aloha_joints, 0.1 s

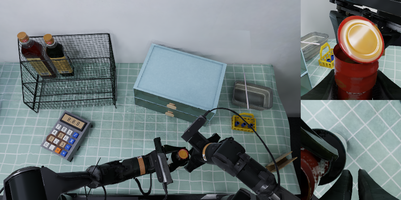R joints 44 60 -49 -5 65 0, 164 -151 196, 24 16 -96, 72 -69 7, 7. L joints -66 92 -34 14 -47 -7, 150 -115 207, 27 -95 -16, -96 -26 -6, 30. Camera -1 1 937, 43 -1 -90, 0 -100 1
[-1.156, 1.614, -0.600, 0.238, -0.821, -0.122, 0.30, 0.772, 1.044, -0.861, -0.094, 1.133, 0.008, 0.07]

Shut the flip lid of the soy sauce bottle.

[-1.150, 1.620, -0.609, 0.232, -0.816, -0.155, 0.00, 0.776, 1.009, -0.886, -0.048, 1.082, -0.008, 0.08]
